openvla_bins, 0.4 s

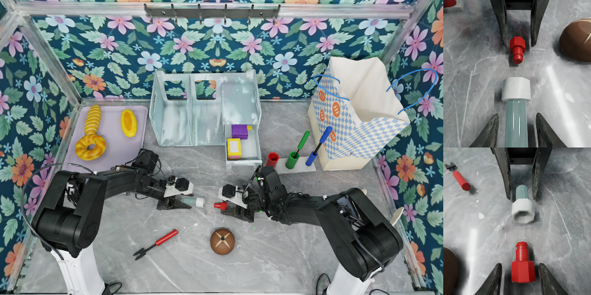R 15 189 859, -83 21 52, 12 -83 54, 43. L -109 173 870, 82 39 42, -12 84 -53, 41. Camera 853, 1 -53 -85

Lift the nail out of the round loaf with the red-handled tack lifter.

122 122 97 130 120 110 120 94 105 99 126 104 112 116
